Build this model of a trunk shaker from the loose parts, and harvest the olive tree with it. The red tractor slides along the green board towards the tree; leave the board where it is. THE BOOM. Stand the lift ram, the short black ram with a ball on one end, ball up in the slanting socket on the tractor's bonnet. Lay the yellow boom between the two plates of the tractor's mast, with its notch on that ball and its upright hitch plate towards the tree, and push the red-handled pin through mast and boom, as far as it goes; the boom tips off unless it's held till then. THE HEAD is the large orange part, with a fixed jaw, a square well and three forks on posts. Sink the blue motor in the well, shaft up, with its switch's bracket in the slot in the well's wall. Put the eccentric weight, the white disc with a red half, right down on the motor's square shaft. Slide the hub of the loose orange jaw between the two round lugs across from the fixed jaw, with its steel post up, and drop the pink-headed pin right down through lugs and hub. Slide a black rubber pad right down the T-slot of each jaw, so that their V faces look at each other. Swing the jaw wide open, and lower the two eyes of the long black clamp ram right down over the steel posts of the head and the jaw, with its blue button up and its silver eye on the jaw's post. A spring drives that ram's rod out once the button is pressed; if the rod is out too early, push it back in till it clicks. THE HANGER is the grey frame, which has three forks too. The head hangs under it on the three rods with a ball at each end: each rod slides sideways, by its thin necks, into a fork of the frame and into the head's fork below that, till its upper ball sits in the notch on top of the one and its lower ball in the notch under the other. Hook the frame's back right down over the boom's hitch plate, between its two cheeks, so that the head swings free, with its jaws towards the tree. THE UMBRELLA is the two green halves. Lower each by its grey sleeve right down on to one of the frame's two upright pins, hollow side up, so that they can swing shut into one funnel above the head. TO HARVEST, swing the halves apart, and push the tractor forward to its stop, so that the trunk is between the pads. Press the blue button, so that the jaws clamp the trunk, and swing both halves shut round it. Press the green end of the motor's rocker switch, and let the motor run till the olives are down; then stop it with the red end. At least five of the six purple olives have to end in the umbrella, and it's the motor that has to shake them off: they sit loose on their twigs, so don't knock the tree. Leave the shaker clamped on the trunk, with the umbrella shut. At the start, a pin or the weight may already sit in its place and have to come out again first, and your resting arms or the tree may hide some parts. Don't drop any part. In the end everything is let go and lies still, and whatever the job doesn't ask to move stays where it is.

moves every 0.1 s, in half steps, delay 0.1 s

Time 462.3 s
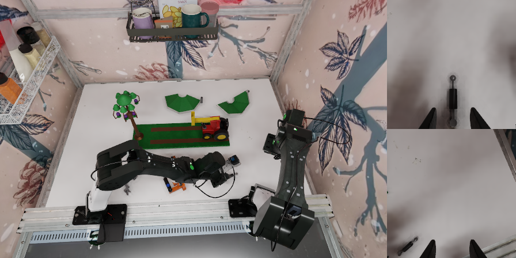C557 R580688349512594531592501461037 L538714334569568526536499407037

L508528502
L508522502500500502500
L510518504
L508512504
L506512502500500502500
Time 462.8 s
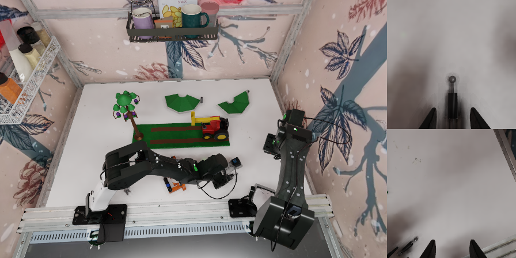C557 R580688349512594531592501461037 L540719334568569525535499407037

L506512502
L506514504
L504520502498498504500
L504520502
L502512502
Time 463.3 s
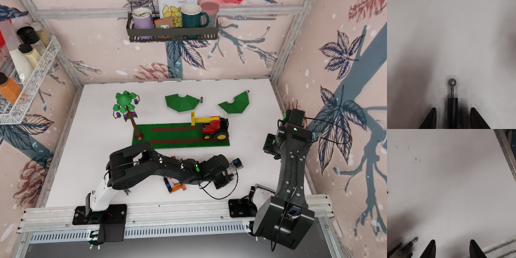C557 R580688349512594531592501461037 L542721334567570525535499406037

L498508502
L496506500
L496506500
L496506500
L496506500
L496506502
L496504500
L496504500
L496502500
L496502500
L496502500
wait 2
L498502500500500502469
L498500500500500500469
